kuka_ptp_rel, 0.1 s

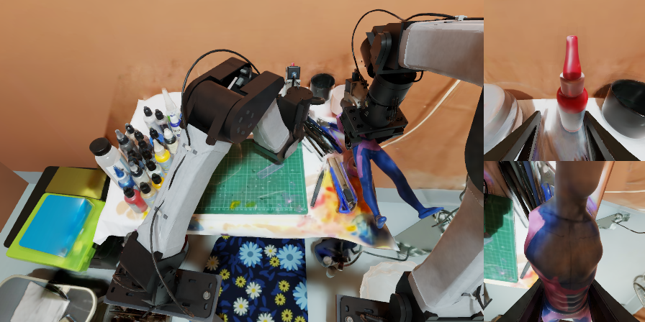R joints 9 104 76 -58 -1 -10, 338 -151 83, 7 3 -100, 33 -95 0, 55. L joints -29 142 70 58 -36 -5, 544 22 32, 97 13 -19, 12 -99 -6, 62. Camera -79 -3 569, 57 17 -81, 17 -98 -9

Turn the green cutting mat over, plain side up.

R: GRIP(30.1)
L: PTP_REL {A1 -1.19, A2 -3.79, A3 -3.30, A4 -0.35, A5 -1.10, A6 -0.23}
L: GRIP(61.7)
